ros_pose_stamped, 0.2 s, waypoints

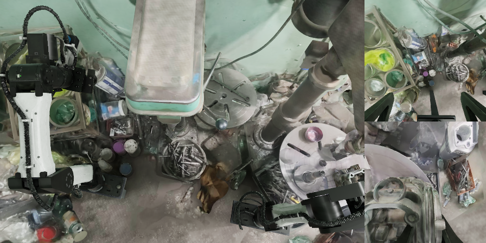R 154 -638 71, 15 -22 -96, -86 -50 -1, 30. L 272 356 307, 50 1 -87, 0 -100 -2, 94. Camera -70 -34 1041, 34 7 -94, 20 -98 0
right_pose: {position: {x: 0.1535, y: -0.6385, z: 0.0708}, orientation: {x: 0.859, y: -0.494, z: 0.121, w: 0.061}}
right_gripper: {position: 0.0299}
left_pose: {position: {x: 0.2716, y: 0.3564, z: 0.3068}, orientation: {x: -0.967, y: 0.004, z: -0.256, w: 0.007}}
left_gripper: {position: 0.0940}

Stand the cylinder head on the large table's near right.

right_pose: {position: {x: 0.1488, y: -0.6328, z: 0.0591}, orientation: {x: 0.858, y: -0.501, z: 0.100, w: 0.061}}
right_gripper: {position: 0.0000}
left_pose: {position: {x: 0.2716, y: 0.3563, z: 0.3069}, orientation: {x: -0.967, y: 0.004, z: -0.256, w: 0.007}}
